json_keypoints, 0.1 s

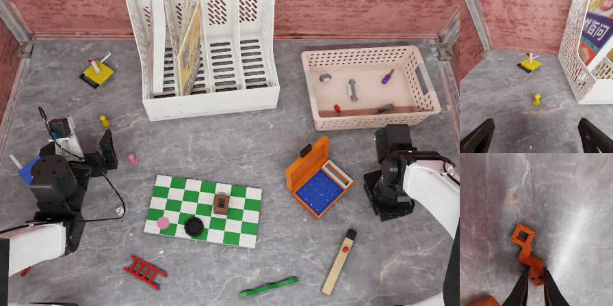R 275 -330 14, 6 -15 -99, -96 -26 -2, 17. L 388 316 105, 95 7 -32, 9 -99 5, 94. Camera 12 -6 847, 42 1 -91, 2 -100 -1
{"right": {"points": [268.5, -312.0, 132.8, 293.2, -324.8, 14.6, 257.6, -334.6, 14.0]}, "left": {"points": [274.1, 307.5, 143.5, 392.8, 259.3, 108.4, 382.2, 372.9, 102.5]}}

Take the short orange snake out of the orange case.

{"right": {"points": [269.1, -311.7, 134.8, 299.4, -322.7, 16.3, 249.8, -336.2, 16.1]}, "left": {"points": [274.1, 307.5, 143.6, 392.9, 259.4, 108.5, 382.3, 372.9, 102.6]}}
